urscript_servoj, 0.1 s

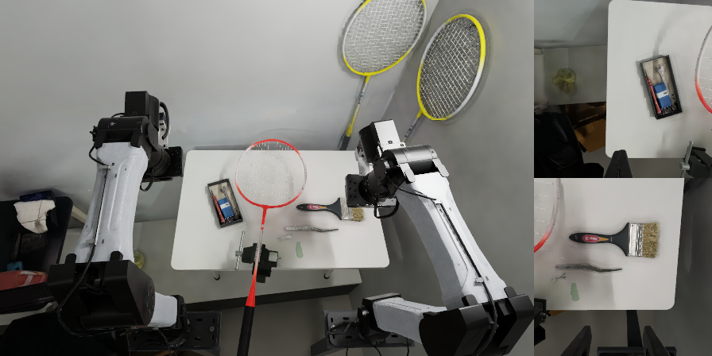R joints 10 73 74 -76 3 11, 250 -197 212, 27 1 -96, -3 -100 -2, 43. L joints 3 84 85 -73 3 -1, 311 243 226, 31 -3 -95, 6 -100 5, 1. Camera -98 39 859, 53 -3 -85, -2 -100 3
servoj([0.1703, 1.2771, 1.3001, -1.3265, 0.0446, 0.1920]) # right
rq_move(140) # right
servoj([0.0591, 1.4647, 1.4845, -1.2790, 0.0511, -0.0222]) # left
rq_move(252) # left

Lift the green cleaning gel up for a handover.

servoj([0.3592, 1.3219, 1.1301, -1.1956, 0.0869, 0.5396]) # right
rq_move(141) # right
servoj([-0.0142, 1.6216, 1.4305, -1.1502, 0.0559, -0.2165]) # left
